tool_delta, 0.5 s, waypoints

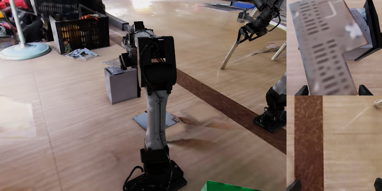R 529 292 1012, -23 87 43, 87 -1 49, 95. L -67 375 852, -33 74 59, 89 3 46, 65. Camera 611, 0 53 85, 100 0 0

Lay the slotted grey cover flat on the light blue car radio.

R500500500 L517499505497504499459
